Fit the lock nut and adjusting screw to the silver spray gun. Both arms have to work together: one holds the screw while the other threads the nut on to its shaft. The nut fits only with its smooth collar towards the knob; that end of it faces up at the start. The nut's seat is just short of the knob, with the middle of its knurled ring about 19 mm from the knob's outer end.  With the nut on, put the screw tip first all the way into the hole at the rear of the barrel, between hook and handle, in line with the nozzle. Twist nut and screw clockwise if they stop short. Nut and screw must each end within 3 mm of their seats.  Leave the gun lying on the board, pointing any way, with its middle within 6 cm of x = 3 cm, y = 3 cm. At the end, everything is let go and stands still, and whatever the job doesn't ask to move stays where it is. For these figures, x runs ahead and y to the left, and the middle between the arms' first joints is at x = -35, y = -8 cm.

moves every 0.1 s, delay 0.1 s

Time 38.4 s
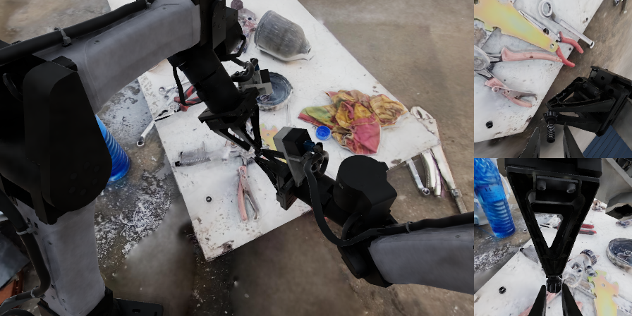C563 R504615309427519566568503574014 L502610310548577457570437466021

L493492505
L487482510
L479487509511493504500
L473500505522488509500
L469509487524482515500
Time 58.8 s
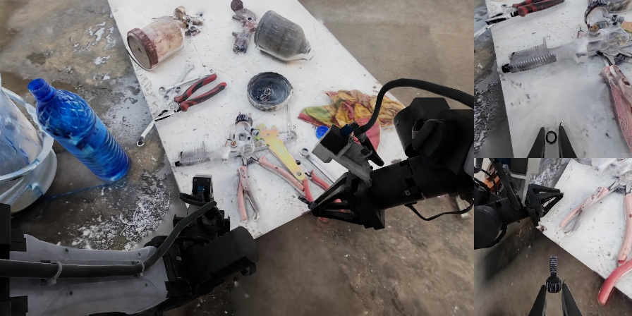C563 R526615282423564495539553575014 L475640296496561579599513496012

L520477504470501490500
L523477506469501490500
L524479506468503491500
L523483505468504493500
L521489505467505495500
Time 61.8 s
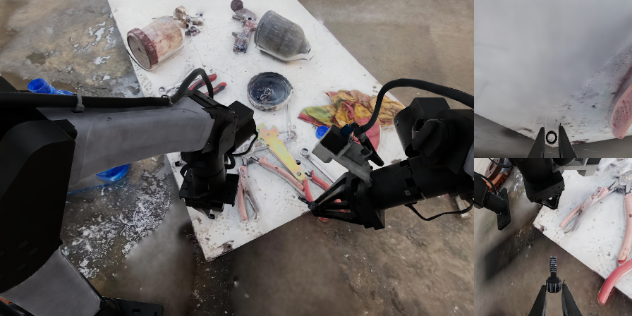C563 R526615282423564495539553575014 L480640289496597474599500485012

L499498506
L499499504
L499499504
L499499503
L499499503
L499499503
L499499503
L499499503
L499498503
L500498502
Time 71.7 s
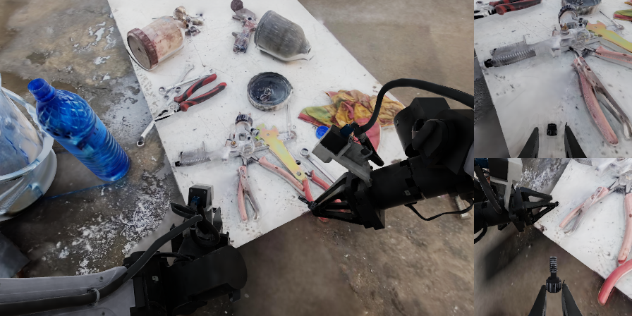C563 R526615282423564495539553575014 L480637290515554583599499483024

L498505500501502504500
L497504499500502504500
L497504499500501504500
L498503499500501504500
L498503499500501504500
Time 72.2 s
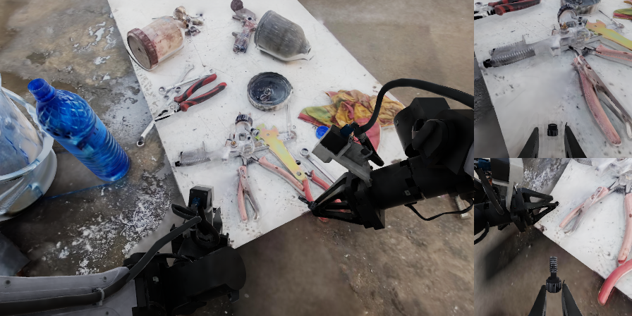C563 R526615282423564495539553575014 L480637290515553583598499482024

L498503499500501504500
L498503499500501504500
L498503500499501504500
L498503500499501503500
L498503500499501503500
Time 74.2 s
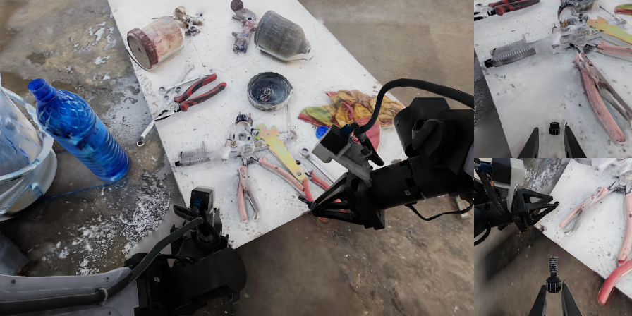C563 R526615282423564495539553575014 L480638290514554583598503482024

hold
L500502500495500500500
L500504500491499501500
L504505499486499500500
L510502501484498496500
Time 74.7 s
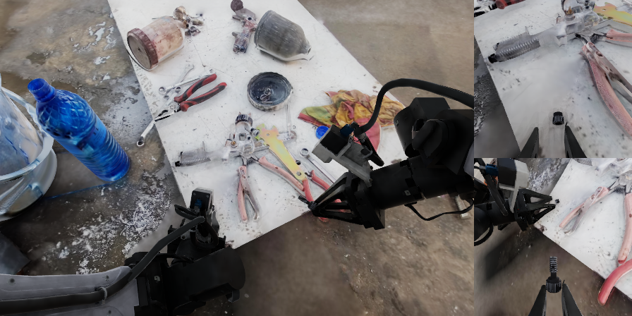C563 R526615282423564495539553575014 L477640290509559580598510482024

L511503499484499494500
L511504498486499494500
L511504497488500494500
L510503497490500494500
L509503496492500494500
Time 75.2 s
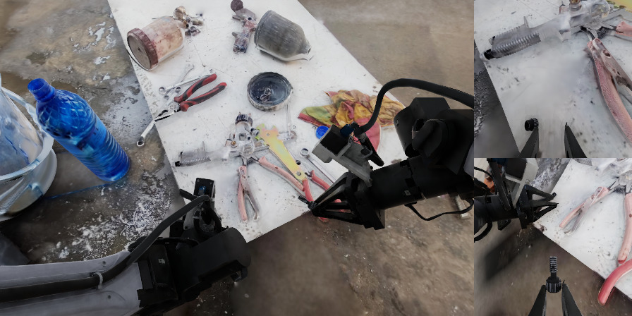C563 R526615282423564495539553575014 L477640291507567574598508484024

L508503496493501495500
L508503496494501495500
L508503496494501495500
L508503495494501495500
L508503495494501495500
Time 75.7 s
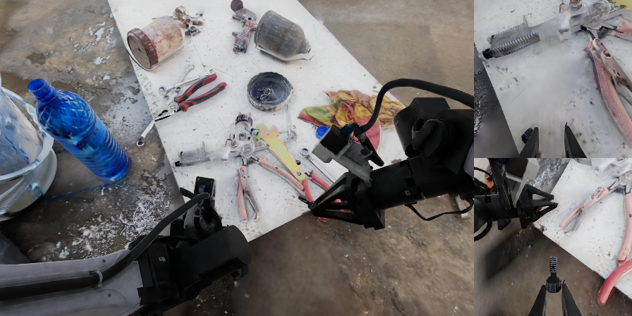C563 R526615282423564495539553575014 L478640291507568573598508484024

L508503496494501495500
L508503496494501495500
L508503495494501495500
L508503495494501495500
L508503496494501495500
L508503496494501495500
L508503495494501495500
L508503495494501495500
L508503496494501495500
L509499496491499494500
L510495496489497494500
L511488497485492492500
L511483498483487489500
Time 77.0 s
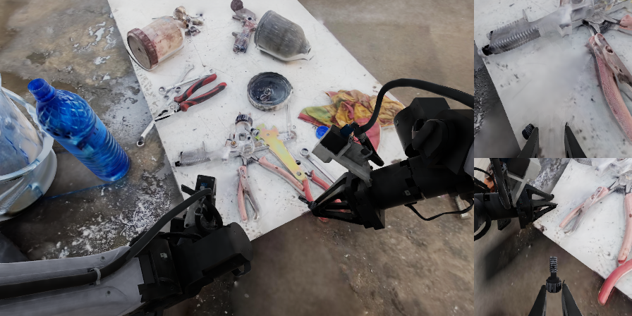C563 R526615282423564495539553575014 L476640289502574567598511485024

L512480501483483486505
L512479503483481483505
L508482503482480484500
L506484501482480485500
L506485501482481485500
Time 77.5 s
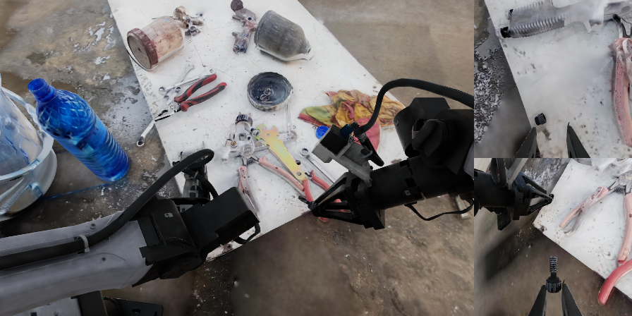C563 R526615282423564495539553575014 L474635289493587548600505506028

L506487501482481486500
L504489500481481487505
L504490500480481488505
L504492500480480488500
L505493500481480488500
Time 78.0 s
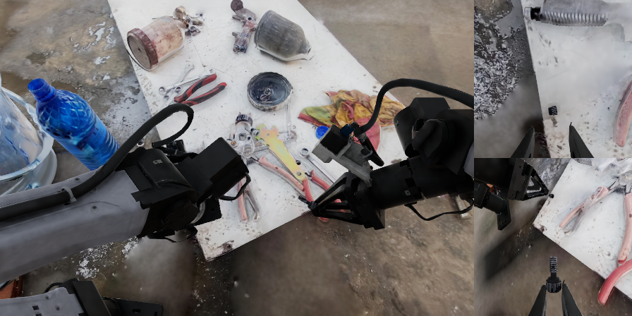C563 R526615282423564495539553575014 L471632290490597524595502530033

L504499499481481489500
L504502499483482489500
L506502500487486490500
L508501500492490492500
L509501501495493493500
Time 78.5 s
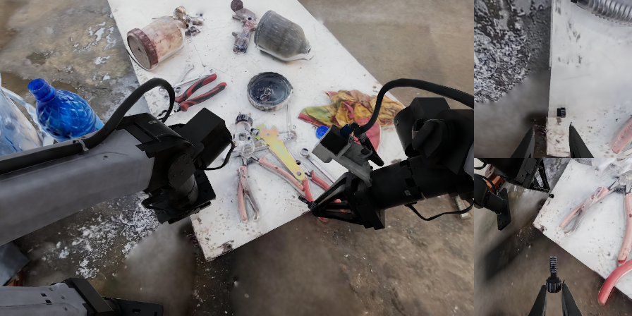C563 R526615282423564495539553575014 L469634289494600504589504546033

L507502502496493494500
L506502502496494495500
L506502502498495495500
L507503502499495495500
L505502502499495496500
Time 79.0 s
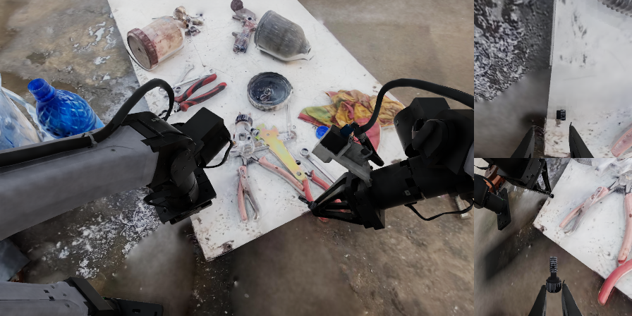C563 R526615282423564495539553575014 L470635289496600501588503548033

L503503499497495497500
L502502498497496497500
L502501498498496497500
L502501499498496497500
L502500499498496497500
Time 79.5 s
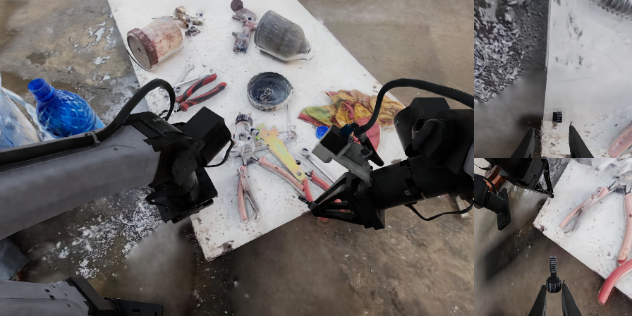C563 R526615282423564495539553575014 L470636290496600501588503548033

L502501498498496497500
L502501498498496497500
L502501498498496497500
L502500498498496497500
L502500498498496497500
L501500498498496498500
L501500498498497498500
L501500498498497498500
L501500498498497498500
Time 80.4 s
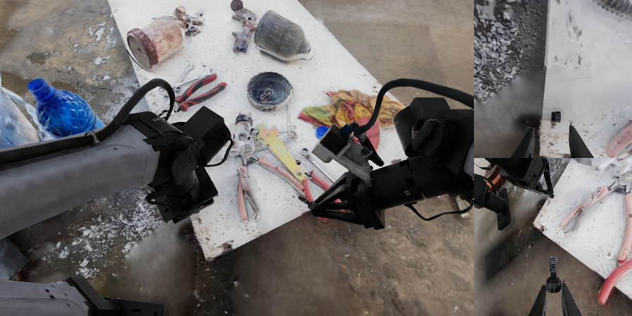C563 R526615282423564495539553575014 L470636290497600500587502549033

L501502499498497498500
L502504499498497498500
L502507499498497499500
L501510498498497499500
L500509497498498499500
L500508497498498499500
L500508498498498499500
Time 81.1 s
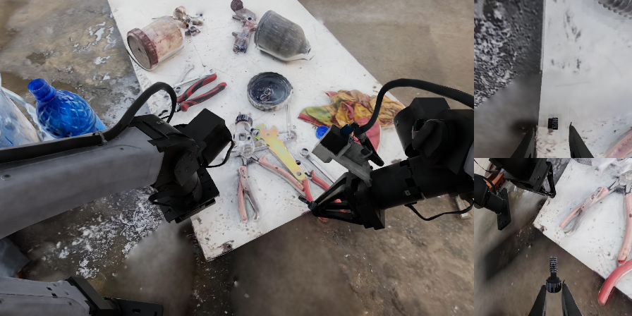C563 R526615282423564495539553575014 L471638290498600501587502549033

L500508498498498499500
L499507497497498499500
L499505497498498499500
L499504497498498499500
L499503497498498499500
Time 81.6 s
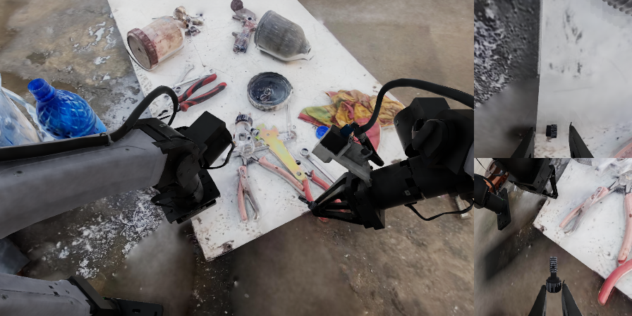C563 R526615282423564495539553575014 L471640290498600501587502549033

L499502497498498499500
L500502497498498499500
L500502498
L500502498
L500502498
L500501498
L500501498
L500501498
L500501498
L500501498
L500501498
L500501498
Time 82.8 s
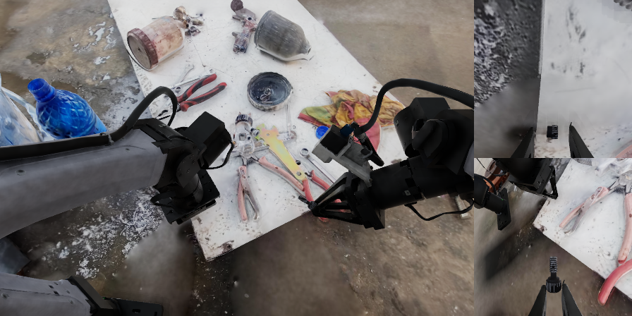C563 R526615282423564495539553575014 L471641290498600500586502550033

hold
hold
hold
hold
L499500500500500500495
L499500500500500500495
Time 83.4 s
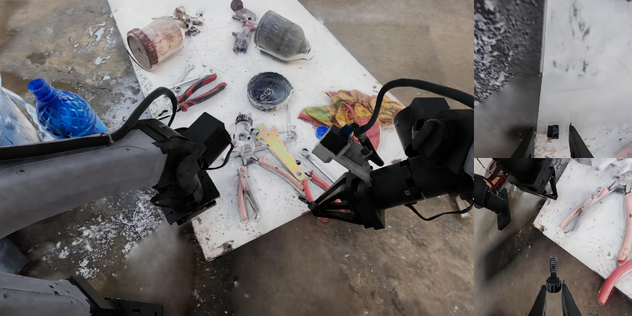C563 R526615282423564495539553575014 L471641290498600499586502551031

L500500500500500500492
L500500500500500500492
L500500500500500500492
L500500500500500500492
L500500501500500500492
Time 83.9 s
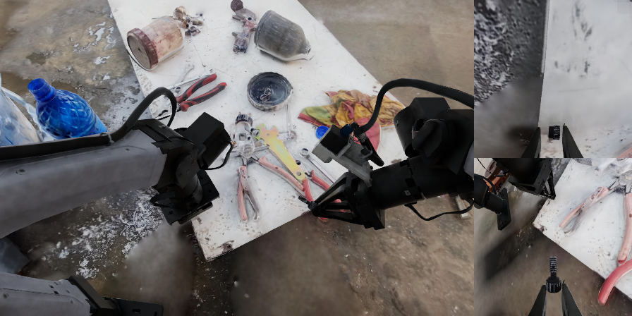C563 R526615282423564495539553575014 L471641290498600499586502551016

L500500500500501500493
L500499501500501500495
L501499501500501500495
L501499501500501500495
L501499501500501500495
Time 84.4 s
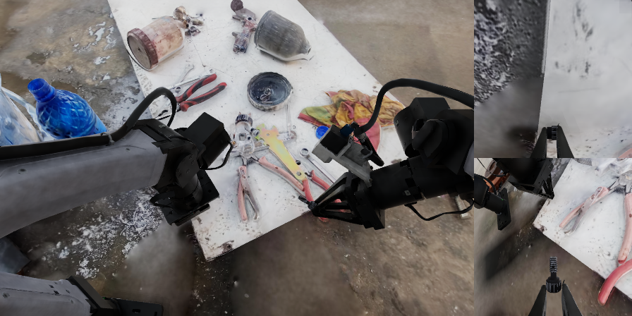C563 R526615282423564495539553575014 L471641290498600499586502551008

L501499501500501500495
L504490506500508500506
L508481511500516500500
L512478516501533499500
L515479519503547497500
L513485515502557497500
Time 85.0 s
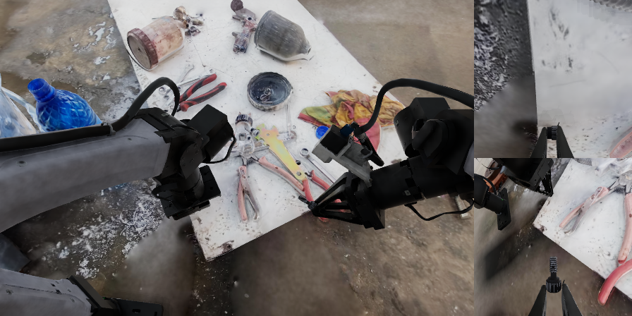C563 R526615282423564495539553575014 L472637292497600497595503531008

L512489512501562498500
L513491512501564498500
L514491512501565498500
L514492512501566497500
L514493512502567497500
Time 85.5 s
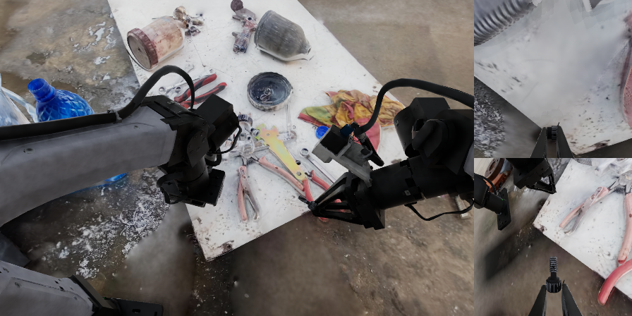C563 R526615282423564495539553575014 L474636294497600496592501460008

L515493511502568497500
L515493511502568498500
L516494511502568498500
L516494511502567498500
L514497510501567498500
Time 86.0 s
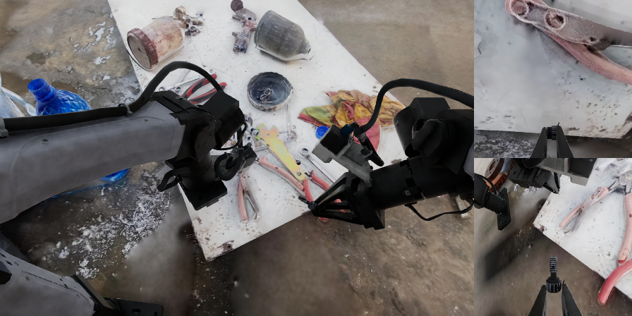C563 R526615282423564495539553575014 L476636296497600496538498407008

L513498509502568498500
L512500507502562498500
L512502506502556497500
L509504504502544498500
L507505501502535499500
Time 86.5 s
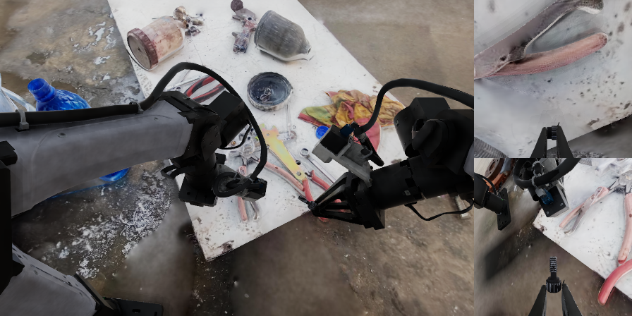C563 R526615282423564495539553575014 L478638298497600497471496404008

L505504499501525500500
L503503497500517500500
L503502498501511500500
L503501498501508500500
L503500498501506500500
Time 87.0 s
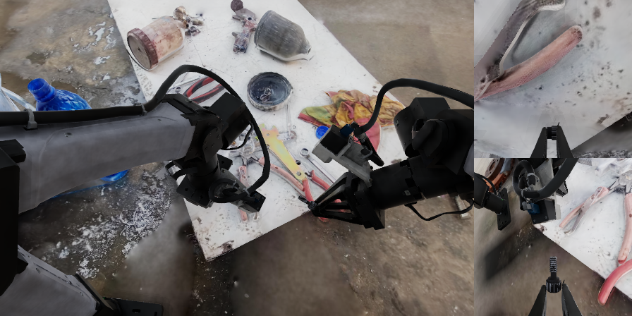C563 R526615282423564495539553575014 L479639298498600498454497411008

L503500498501505500500
L503500498501504500500
L503500498501504500500
L503500498501504500500
L503500498501504500500
L503500498501504500500
L503500498501503500500
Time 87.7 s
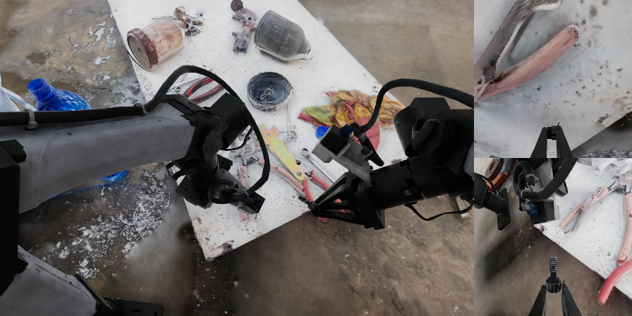C563 R526615282423564495539553575014 L479639298498600498452497412008

L503499499
L502499500
L502499501
L502499501
L501499501
L502499501
L502499501
L502499501
L501499501
L501499501
L501499500
L502500500
L501501500
L501503500
L500504500
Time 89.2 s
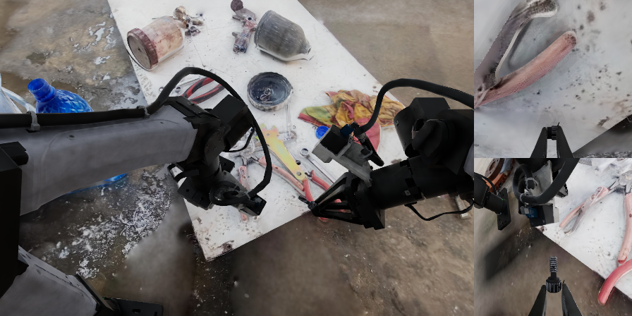C563 R526615282423564495539553575014 L480640298498600498451498413008

L500505500
L499505499
L499505498
L499504499
L499503499
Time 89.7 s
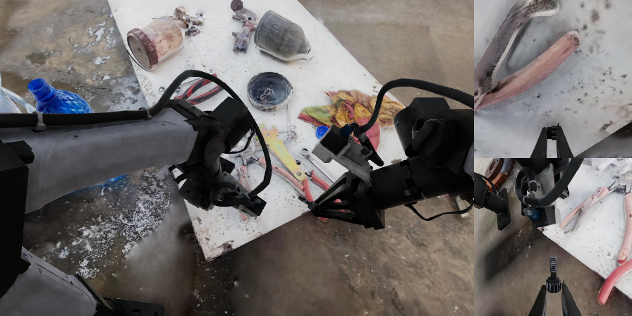C563 R526615282423564495539553575014 L480641298498600499451498413008

L499502499
L499502499
L499502499
L499502499
L499502499
L499502499
L499502499
L499502499
L499502499
L499502499
L499502499
L499502499
L499502499
L499502499
L499502499499500501523
L499502499500500501523
L499501498499500501513
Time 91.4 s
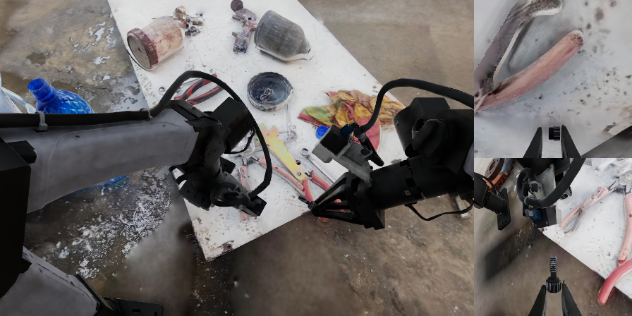C563 R526615282423564495539553575014 L480641299498600500450499413029

L498502496
L498502496
L498502496
L498502496
L498502496
L498502496
L498502496
L498502496
L498502496
L498502496
L498502496
L498502496
L498502496
L498502496
L498502496
L498502496
L498497496
L498492496
L499485497499490497505
L501477498500480493505
L503475500502466488500
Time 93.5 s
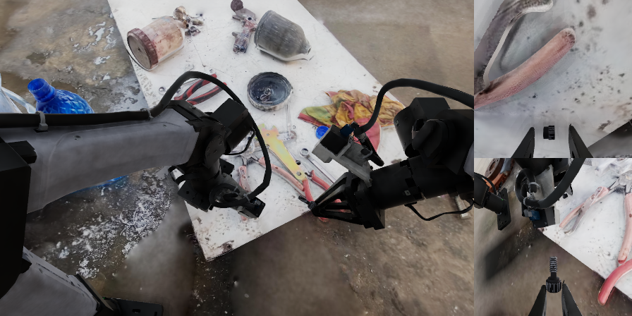C563 R526615282423564495539553575014 L479641297496600498454497411034

L505474500503456483500
L503477500502449481500
L504479500502446480500
L504481500502446479500
L504482500503446478500
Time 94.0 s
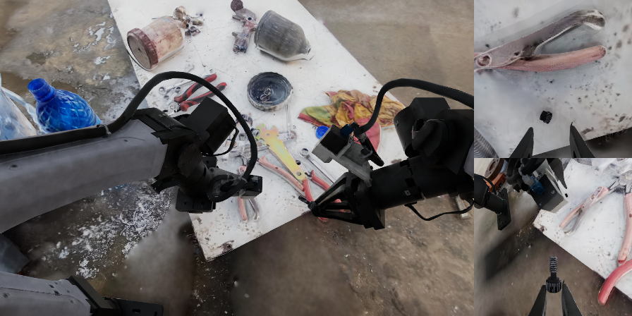C563 R526615282423564495539553575014 L478637296513599506506506400034

L503484501505446475500
L502486502507447474500
L501489502510450473500
L500492503513452473500
L498494502514458476500
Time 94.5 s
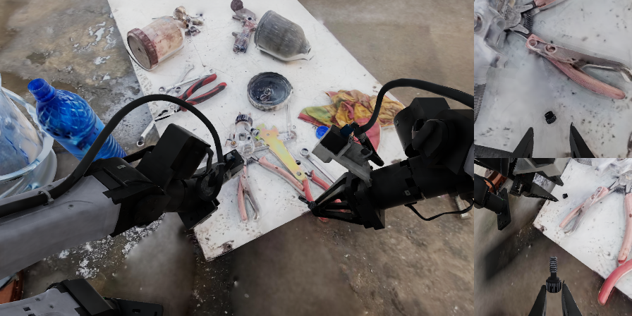C563 R526615282423564495539553575014 L480636296533588535563508422034

L496494504513462479500
L495493507511469484500
L494491508509474487500
L495489509507481491500
L497487509505486492500
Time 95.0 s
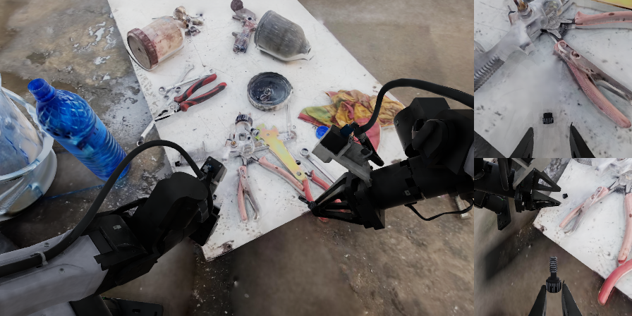C563 R526615282423564495539553575014 L479638295531576556585504447034

L500487509504491494500
L501487507504494495500
L502488506503496495500
L503488506503496495500
L503487506503497495500
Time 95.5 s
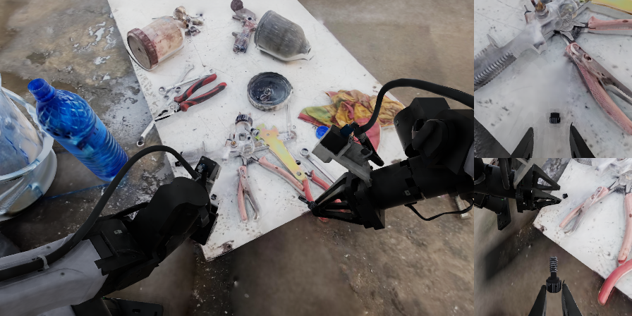C563 R526615282423564495539553575014 L478638296529575559587504452034

L503488506503497495500
L503488505503497496500
L503488505503497496500
L503488505503497496500
L503488505503497496500
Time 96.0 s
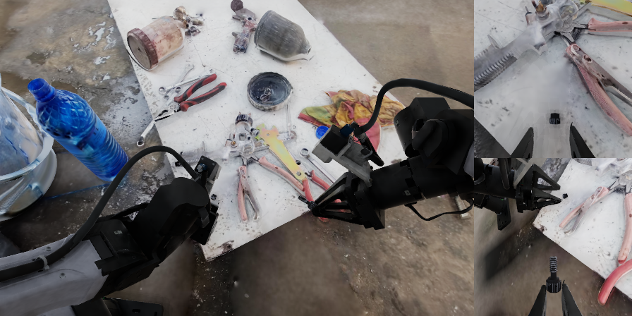C563 R526615282423564495539553575014 L478638296529575560588504452034

L503488505502497496500
L503488505502497496500
L503488506502498496500
L503488506503498496500
L503488505503498496500
L503490505502498496500
L503492505502498496500
L503495505502498496500
L502500505502499496500
L501503504501499497500
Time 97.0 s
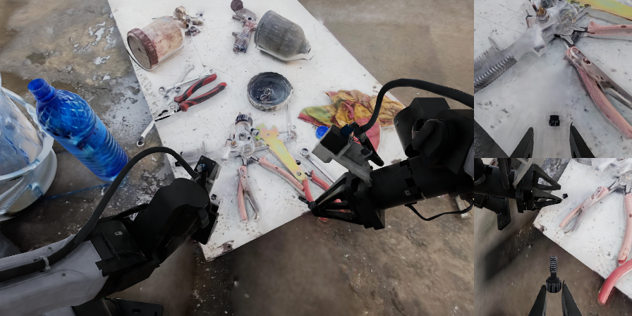C563 R526615282423564495539553575014 L479638296531573561588503452034

L501503502
L502500503
L502500504
L501502503
L500503501
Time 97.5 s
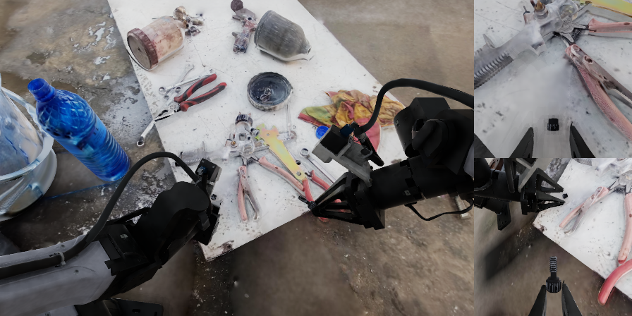C563 R526615282423564495539553575014 L479640297532572562588502452034

L498504500
L497504499
L497504499
L496504499
L496504498
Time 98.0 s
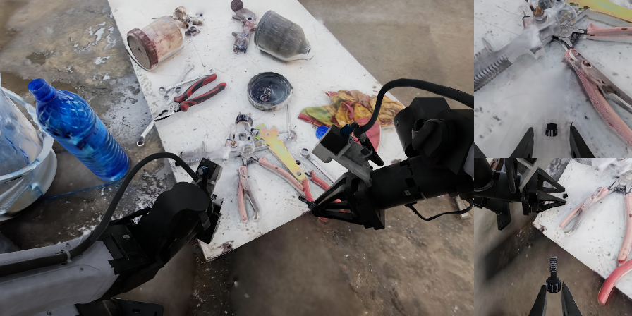C563 R526615282423564495539553575014 L480640298533571563588502452034

L496504498
L496504498
L496504498
L496504498
L496504498
L496504499
L496503499
L496503499
L496503499
L496503499
L496503499
L496503499498500501494
L496503499498500501494
L496503499498500501488
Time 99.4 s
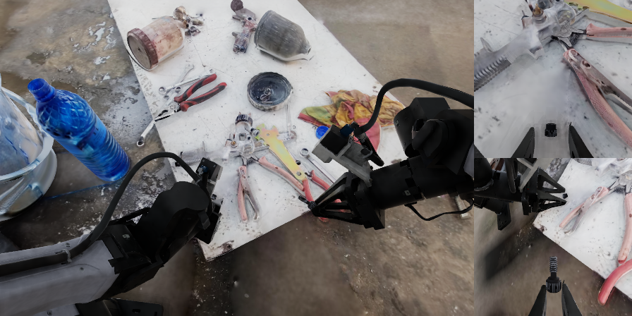C563 R526615282423564495539553575014 L480640298533571562588501452029

L496503498499500501488
L497503498499500501488
L498503497498500501490
L499503497498501500492
L500503496498501500493
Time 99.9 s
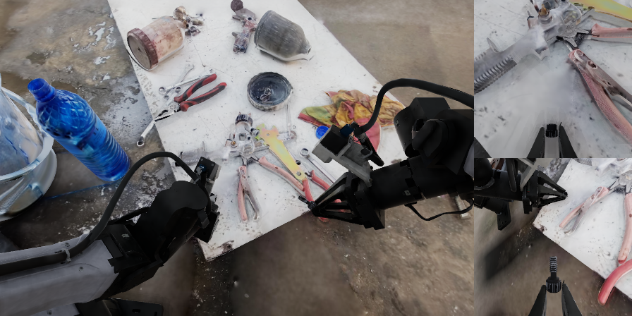C563 R526615282423564495539553575014 L479640298531571564588503453012

L500503496498501500495
L500503496498501500495
L500503496497501500504
L500503496
L500503496
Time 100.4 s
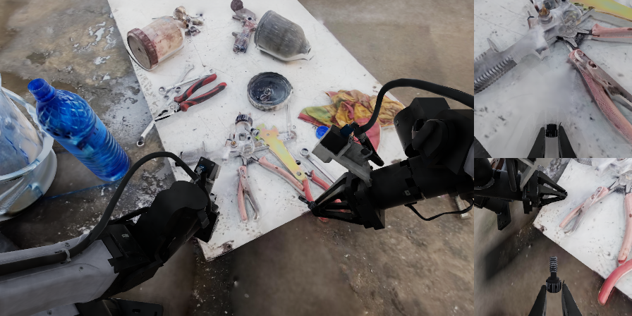C563 R526615282423564495539553575013 L479640298531571564588503453011

L500503497
L500503497
L500503496
L500503496
L500503496
L500503496
L500503496
L501502497
L501502497
L501502497
R499500500 L504488500498501499490
R498500501 L508473503
R498499501 L510470506
R497499502 L514457511505503496490
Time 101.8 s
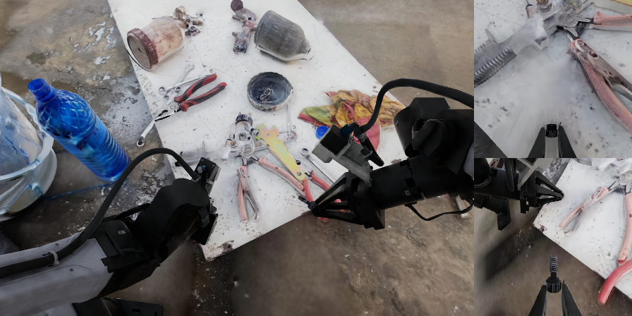C563 R526615282423564495539553575013 L477640295527577557587504452011

R496499503 L518442516510506494490
R495499503 L520439519512506493490
R494498504 L522443521515512493490
R493498505 L519453519516517497490
R493497506 L519457517517522499490
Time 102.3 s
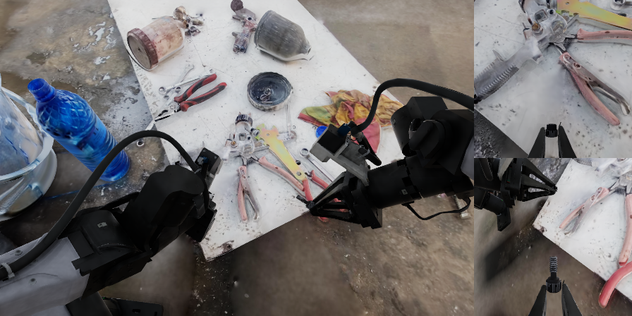C563 R524615283423564495539554575013 L479631296533575557582507443011

R492496507 L521457516518524499490
R492496508 L522457517519526499490
R492496509 L522457516520527499490
R492496509 L522457516520527499490
R492496509 L522457515521528499490
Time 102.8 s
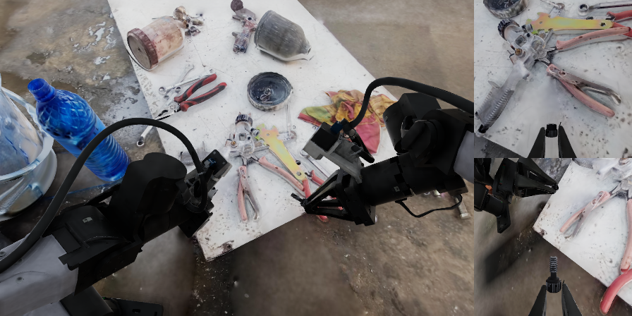C563 R522615284424564494540554575013 L481627298546572552561517422011

R491495509 L522456515521528499490
R491495509 L522456515521528499490
R491495509 L522457515521528499490
R492496509 L521459514521528499490
R491496509 L521460513521528500490
